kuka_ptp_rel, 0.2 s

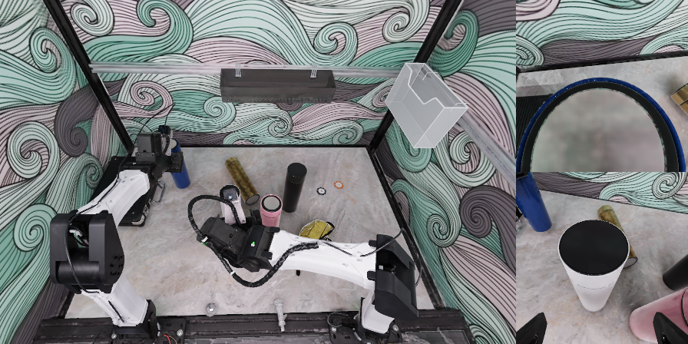R joints 71 102 82 -34 48 42, 260 64 205, 84 12 -54, 18 -98 6, 91. L joints -2 99 75 -13 0 4, 500 294 194, 80 -1 -61, -6 -100 -6, 64. Camera -94 21 828, 64 -3 -77, -2 -100 2

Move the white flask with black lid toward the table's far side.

R: PTP_REL {A1 0.01, A2 0.15, A3 0.37, A4 0.11, A5 -0.16, A6 0.11}
R: GRIP(92.1)
L: PTP_REL {A1 0.08, A2 0.58, A3 -2.19, A4 2.28, A5 0.29, A6 -0.13}
L: GRIP(23.7)
